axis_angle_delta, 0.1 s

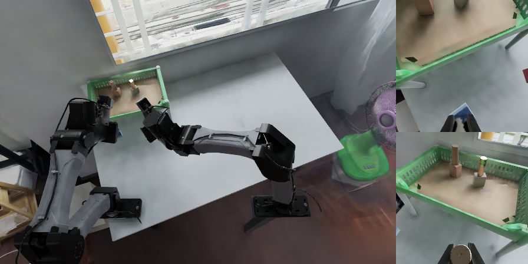R 279 173 203, 71 55 -43, 63 -78 4, 15. L 240 292 204, 60 -11 -79, -17 -99 0, 14. Camera -175 -8 937, 47 0 -88, -2 -100 -1

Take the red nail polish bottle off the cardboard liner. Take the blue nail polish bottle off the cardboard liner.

right position: 0.0 -1.5 -0.5; rotation: 0.86 -0.38 -0.33 3.3; gripper: 0.0
left position: 0.0 0.0 -1.7; rotation: -0.12 -0.41 -0.90 5.0; gripper: 0.0
